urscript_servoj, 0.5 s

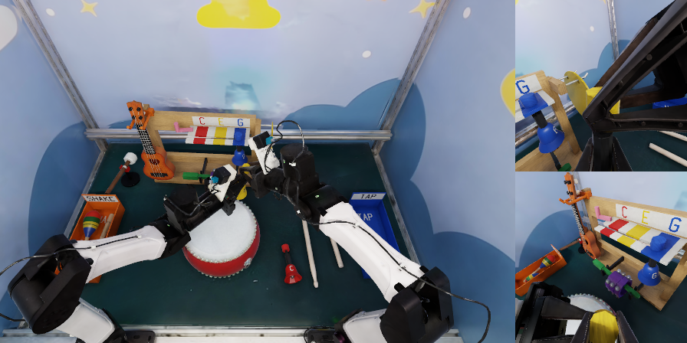R joints 30 79 69 -11 -18 3, 356 -39 313, 61 71 -35, 71 -69 -17, 23. L joints -40 90 48 43 5 9, 357 -25 270, 69 -72 1, -71 -68 -17, 15. Camera -130 -60 893, 64 -1 -77, 0 -100 1
servoj([0.5318, 1.3850, 1.1985, -0.1960, -0.3158, 0.0589]) # right
rq_move(194) # right
servoj([-0.6951, 1.5783, 0.8398, 0.7420, 0.0932, 0.1633]) # left
rq_move(214) # left

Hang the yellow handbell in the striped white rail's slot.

servoj([0.5318, 1.3850, 1.1981, -0.1953, -0.3137, 0.0581]) # right
rq_move(138) # right
servoj([-0.6846, 1.5804, 0.8351, 0.7519, 0.1022, 0.1595]) # left
rq_move(255) # left
